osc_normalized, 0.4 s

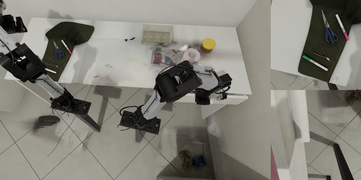R 195 -487 31, 5 -11 -99, -99 -14 -4, 24. L 195 439 319, 40 18 -90, 41 -91 0, 95. Camera -199 -221 877, 40 10 -91, 24 -97 0

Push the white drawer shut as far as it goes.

[-0.063, -0.011, 0.321, -0.182, -0.042, -0.005, -1.00, 0.000, 0.000, 0.000, 0.000, 0.000, 0.000, -1.00]
